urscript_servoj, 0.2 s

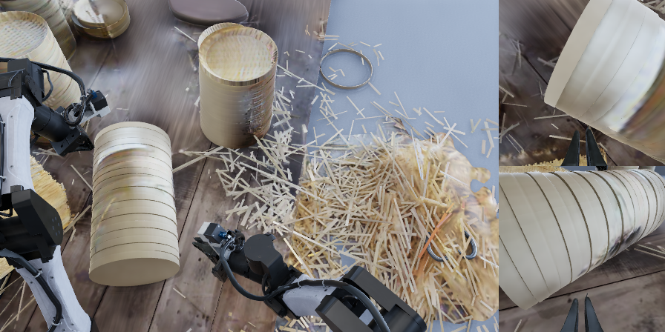R joints 54 118 51 52 -17 -4, 267 142 91, 30 92 -23, 95 -31 -1, 5. L joints 23 125 131 -90 21 64, 423 427 184, 23 -28 -93, -67 -74 5, 5. Camera -26 -19 954, 51 8 -86, 16 -99 0
servoj([0.9371, 2.0604, 0.8881, 0.9160, -0.2996, -0.0671]) # right
rq_move(242) # right
servoj([0.4030, 2.1814, 2.2780, -1.5637, 0.3620, 1.1085]) # left
rq_move(242) # left

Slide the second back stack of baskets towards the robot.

servoj([0.9398, 2.0605, 0.8865, 0.9201, -0.2919, -0.0668]) # right
rq_move(241) # right
servoj([0.4070, 2.1690, 2.2246, -1.5222, 0.3632, 1.1134]) # left
rq_move(244) # left
